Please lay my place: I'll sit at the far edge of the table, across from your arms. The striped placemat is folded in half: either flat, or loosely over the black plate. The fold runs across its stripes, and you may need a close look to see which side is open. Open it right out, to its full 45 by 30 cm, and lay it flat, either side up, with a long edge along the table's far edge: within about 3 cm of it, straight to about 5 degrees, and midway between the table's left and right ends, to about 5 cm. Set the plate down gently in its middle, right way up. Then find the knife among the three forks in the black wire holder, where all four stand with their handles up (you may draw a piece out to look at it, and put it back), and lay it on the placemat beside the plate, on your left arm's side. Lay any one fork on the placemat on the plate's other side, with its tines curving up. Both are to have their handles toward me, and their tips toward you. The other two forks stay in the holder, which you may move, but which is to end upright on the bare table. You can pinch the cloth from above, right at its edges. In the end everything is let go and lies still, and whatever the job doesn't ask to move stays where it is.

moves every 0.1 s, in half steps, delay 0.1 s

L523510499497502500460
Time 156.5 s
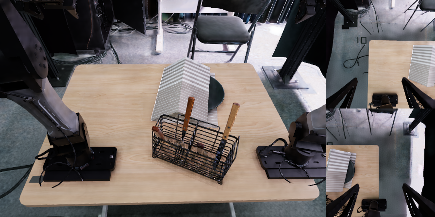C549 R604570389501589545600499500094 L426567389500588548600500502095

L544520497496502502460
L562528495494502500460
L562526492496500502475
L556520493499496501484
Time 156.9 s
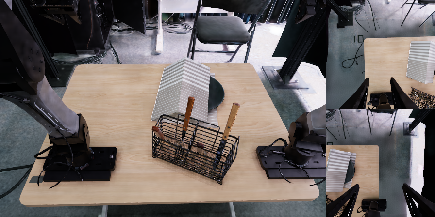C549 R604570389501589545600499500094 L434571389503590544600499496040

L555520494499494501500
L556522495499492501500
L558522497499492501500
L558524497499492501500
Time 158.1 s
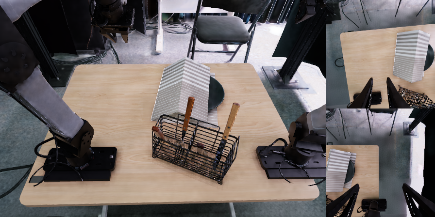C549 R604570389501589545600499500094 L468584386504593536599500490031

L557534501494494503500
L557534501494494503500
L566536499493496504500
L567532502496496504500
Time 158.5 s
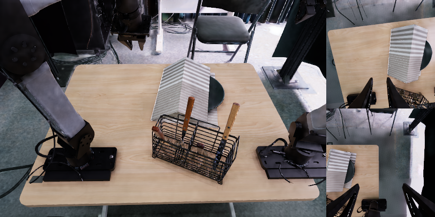C549 R604570389501589545600499500094 L478590385503595531599500488031

L572530502497496503500
L575526505499496501500
L575526505497496500500
L569524505499496501500
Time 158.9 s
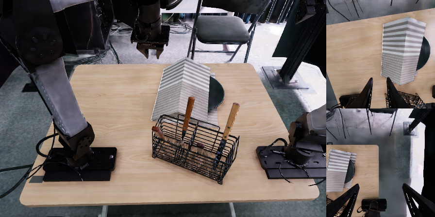C549 R604570389501589545600499500094 L491597384503596527599501486031

L571526503496498502500
L574526500496498502500
L564522502496498502500
L565526498494498503500
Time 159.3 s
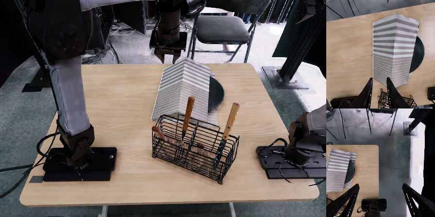C549 R604570389501589545600499500094 L502601384503597524599501485031

L568528495493500502500
L558524494493500502500
L559530490492500503500
L563530491492500503500
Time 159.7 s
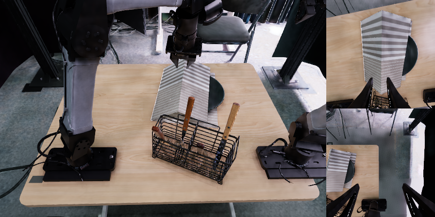C549 R604570389501589545600499500094 L513606384503597522599501483031

L549524491492500503500
L551530487490500505500
L551530487489500506500
L541522489490500505500
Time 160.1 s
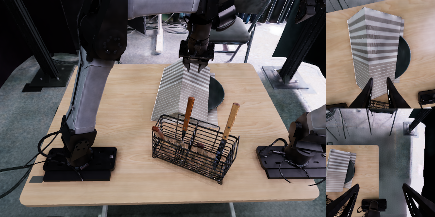C549 R604570389501589545600499500094 L525611385504598520598499482031

L538526483489502506500
L526524481489500509500
L529522486490500507500
L518520484490500507500
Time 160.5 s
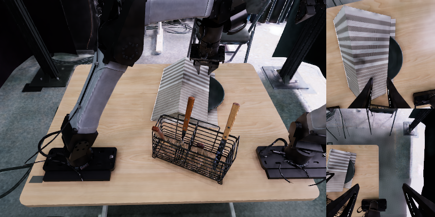C549 R604570389501589545600499500094 L532613385505598518598498481031

L508520483489500509500
L507516484492500509500
L508516486492500509500
L507518484492500509500
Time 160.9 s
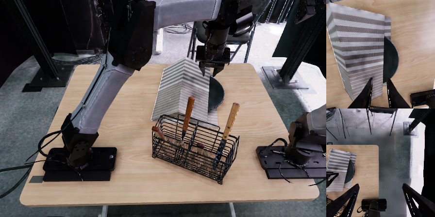C549 R604570389501589545600499500094 L537615384506598517598498480031

L504518484492500509500
L504518484492500509500
L505518486492500509500
L501516484492500509500
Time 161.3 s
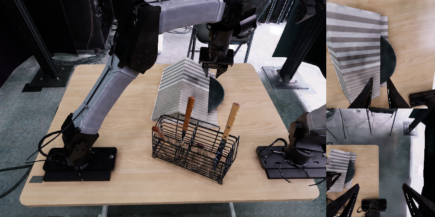C549 R604570389501589545600499500094 L540617384506599516598497479031

L494514486493500510500
L488512486493498510500
L488510486495498509500
L488510486495498509500
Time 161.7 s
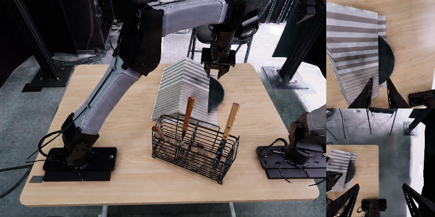C549 R604570389501589545600499500094 L541617384506599515598498479031

L488512486495500509500
L491510489496500507500
L493508493497500506500
L497504497
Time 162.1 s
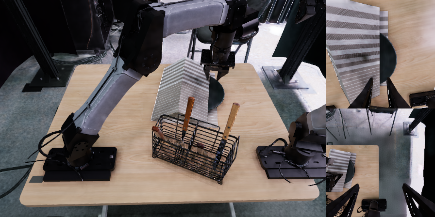C549 R604570389501589545600499500094 L540618383503599513598500480031

hold
hold
hold
hold
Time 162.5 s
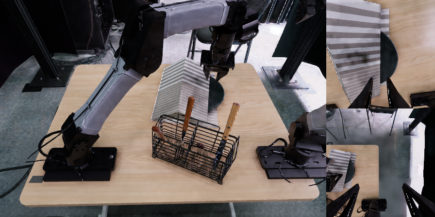C549 R604570389501589545600499500094 L540619382502599512598501480031

hold
L499520504502498504500
L500538506503498508500
L500550508503498511500
L499552510503498511500
L498544511505498510500
L499532513506498505500
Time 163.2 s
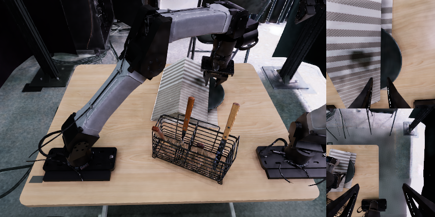C549 R604570389501589545600499500094 L540625382497599511598506480031

L499526513506498505500
L499526510506500505500
L496528507504500507500
L497528506
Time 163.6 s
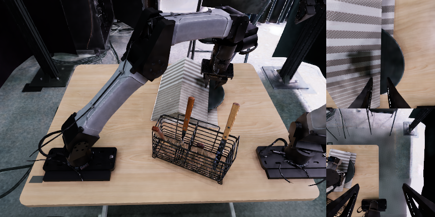C549 R604570389501589545600499500094 L540628383495599512598507481031

L496528507
L495524506
L495518506
L496512507
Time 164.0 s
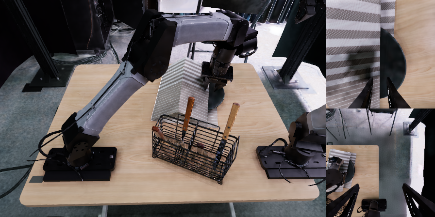C549 R604570389501589545600499500094 L540631383494599513598508481031

L495510506
L495510506
L495510506
L495508506
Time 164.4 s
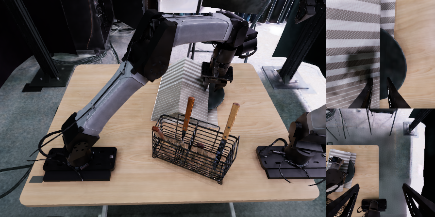C549 R604570389501589545600499500094 L540631383494599513598509481031

L496506504
L497504503
L499504501
hold
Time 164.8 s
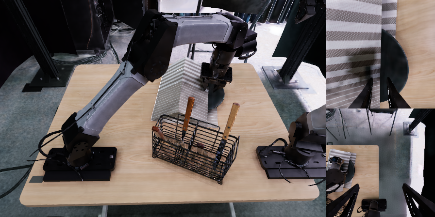C549 R604570389501589545600499500094 L540632384493599514598510481031

hold
hold
L500500500499500499470
L500500500499500499470
L500500500500500500489
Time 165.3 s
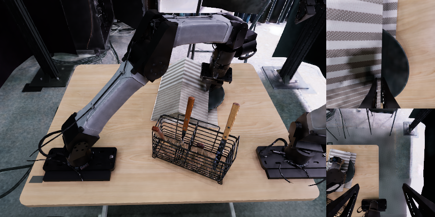C549 R604570389501589545600499500094 L540632384493599514598510481010

L499500499499500499493
L499500499499500499493
L499498499499500499493
L507474496497500486493
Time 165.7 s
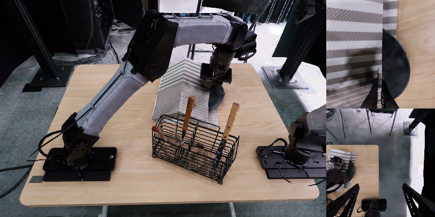C549 R604570389501589545600499500094 L540633384493599515598510481009

L511454497495500476492
L531446496493498461492
L545442499491496451492
L560446509494494445492
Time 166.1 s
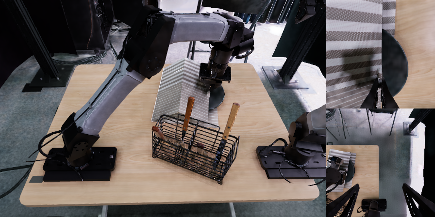C549 R604570389501589545600499500094 L540632383499599512598503482009

L569448520495492444492
L573452533498490443492
L573454542500488445492
L562450536504492455492
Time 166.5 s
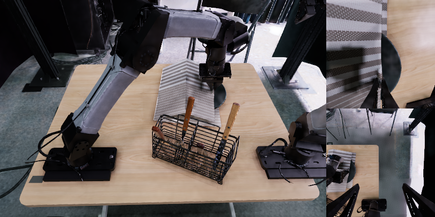C549 R604570389501589545600499500094 L544632385515599507598486487009

L561446538506492456492
L556446536506492459492
L552448538506492462493
L543448533506496467493
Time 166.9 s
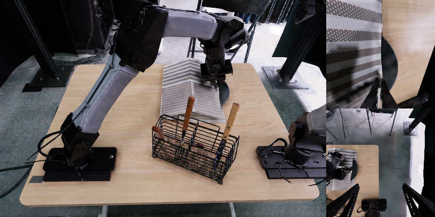C549 R604570389501589545600499500094 L549632389526596507596474493009

L541450530507496469492
L538454527508496471493
L538454530508496471493
L539450531506496470493
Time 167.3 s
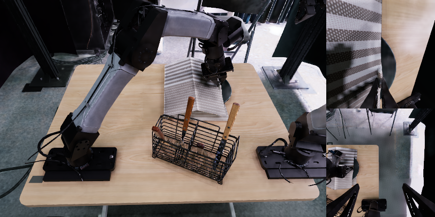C549 R604570389501589545600499500094 L551632391532594508595468496009

L539452534507496469493
L536454531508496471493
L532456524508498477493
L528454520508500480493
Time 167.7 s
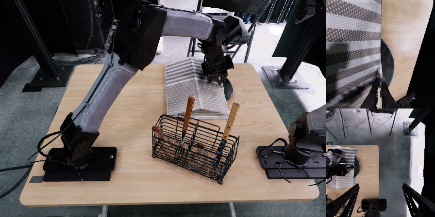C549 R604570389501589545600499500094 L553632393538592508593462499009

L526456519509502481493
L525456518509502481493
L525456518508502483493
L520458516507500484493
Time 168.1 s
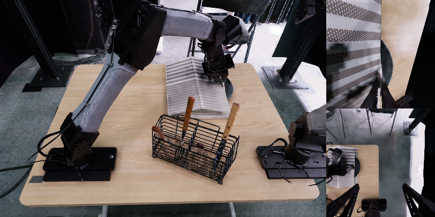C549 R604570389501589545600499500094 L554631393539592509592461499009

L516462512507500487493
L512464508507500490493
L509470505505500494493
L504482501
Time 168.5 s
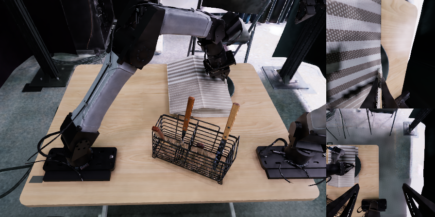C549 R604570389501589545600499500094 L556628395545589511589455498009

hold
hold
L499504499
L500504497
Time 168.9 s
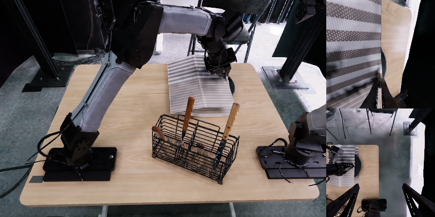C549 R604570389501589545600499500094 L557626396546588512589454498009

L500506497
L498506496
L497508497
L496510499
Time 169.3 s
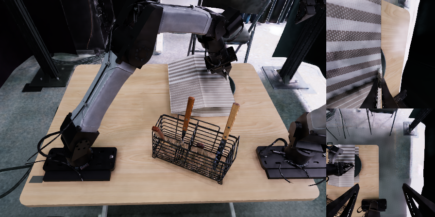C549 R604570389501589545600499500094 L557625396546588512589454497009

L496510499
L497508497
R500500500500500500460 L484486502499502499493
R500500500500500500460 L471462508498504496493
R500500500500500500460 L456438508498504496493
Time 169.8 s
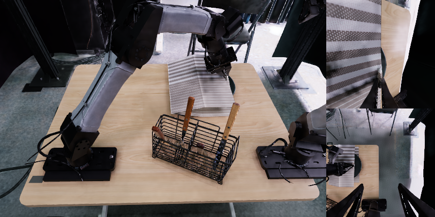C549 R604570389501589545600499500066 L557625396546588512589454498009

R500500500500500500476 L444416510501506493493
R500500500500500500485 L449418507501506493493
L445424500501506496493
L436438498
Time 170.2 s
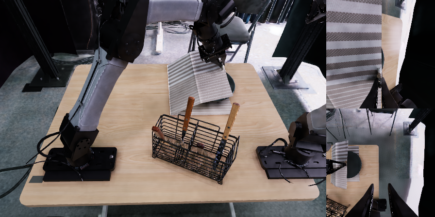C549 R604570389501589545600499500032 L551613398550586511587450497009

L431444495
R490516502496500507500 L421444497
R482532502495500514500 L414446496500504503493
R475544504492498520500 L412454494
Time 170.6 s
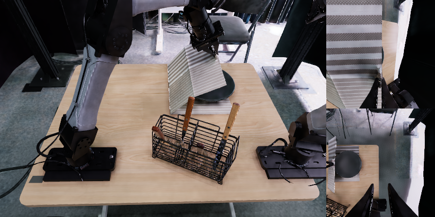C549 R604571389500590544600499501032 L542603399551585511586449497009

R469550504491498524500 L408462493
R466544507494500527500 L409466492497504506493
R466544507492500529500 L409472489497504509493
R463546507492500529500 L406478489498504511493
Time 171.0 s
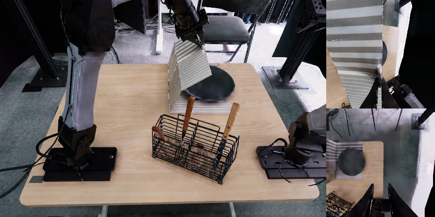C549 R600578389491592539600509501032 L529595400550585513586449498009

R465548508491500530500 L402486485498504514493
R466548507492500529500 L402490485496506516493
R466546507491500530500 L400496483498506517493
R466546507491500530500 L399504485496506519493
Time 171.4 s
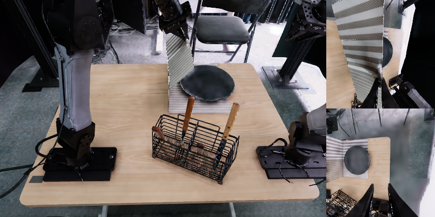C549 R596585390481592535598520501032 L517591401547587513588453499009

R466544507492500529500 L399508482496504519493
R465546505491500530500 L399514482496504521493
R465546505491502530500 L398522481497504524493
R465544505491502530500 L399524482497504524493
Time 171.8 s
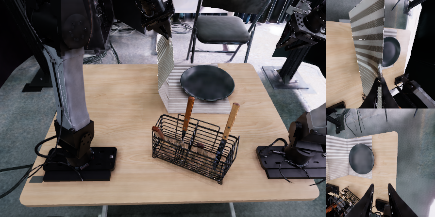C549 R592593390469590530595533500032 L501589401540590514591459499009

R466546504491502530500 L399532482495504526493
R466544504491500530500 L399538482497504527493
R466544504491500530500 L403540480497506527493
R465542505491500530500 L406546480495506526493
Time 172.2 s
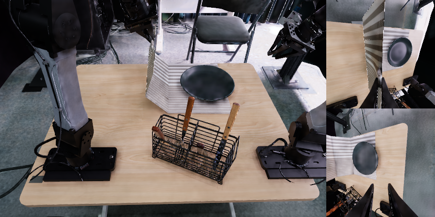C549 R587601391458587526590543498032 L487593401531594514595469500009

R465544503490500531500 L409550480497504524493
R465542503490500531500 L412554480495504523493
R463542501490500531500 L417558483496504521493
R463542501490502531500 L422560487498506517493
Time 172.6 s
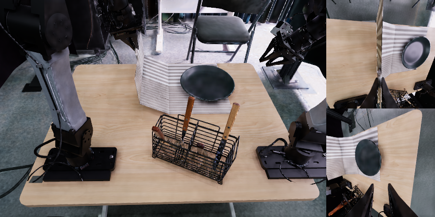C549 R583609391448583521584554496032 L473600400521597513598479501009

R463540501490502531500 L427564487499506516493
R463540501490500531500 L432568488499506516493
R460540501490500531500 L437572488499506516493
R462538500490500531500 L442572489499504513493
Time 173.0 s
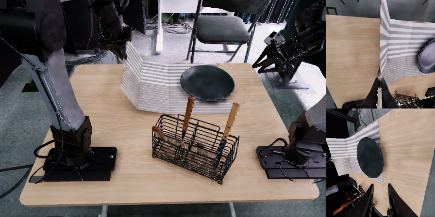C549 R579616392439577518577563492032 L462610399514598513599486501009

R463536498490500531500 L444576489499504513493
R460534498490500531500 L449580490499504513493
R463532498491498530500 L454576490499504513493
R469518495494498521500 L464572491499504513493
